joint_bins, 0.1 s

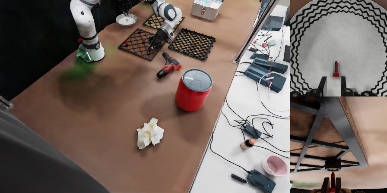R joints 57 42 -12 -100 -15 88 -20, 359 -288 60, -25 -80 -55, 95 -30 0, 11. L joints -85 13 -19 -141 42 154 -101, -95 39 61, 19 -16 -97, -64 -77 0, 22. Camera 852 -1149 859, -30 48 -83, 85 52 0

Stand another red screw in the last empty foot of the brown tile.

128 129 128 128 128 128 128 0 127 134 132 130 137 131 122 65
